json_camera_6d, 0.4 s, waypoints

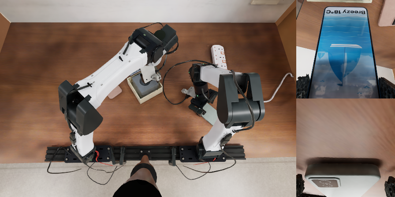R 279 46 823, 34 60 72, 69 -68 24, 90. L -50 -166 676, -33 -21 92, -85 49 -19, 76. Camera 806, 1 -34 -94
{"right": {"position": [0.279, 0.046, 0.823], "rotation": [-0.639, -0.416, 0.647, 0.690, -0.682, 0.243], "gripper": 0.090}, "left": {"position": [-0.050, -0.166, 0.676], "rotation": [0.406, 0.849, 0.339, -0.853, 0.485, -0.194], "gripper": 0.076}}

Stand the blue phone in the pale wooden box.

{"right": {"position": [0.279, 0.050, 0.824], "rotation": [-0.638, -0.409, 0.652, 0.691, -0.678, 0.252], "gripper": 0.091}, "left": {"position": [-0.050, -0.166, 0.676], "rotation": [0.401, 0.852, 0.337, -0.856, 0.479, -0.192], "gripper": 0.035}}
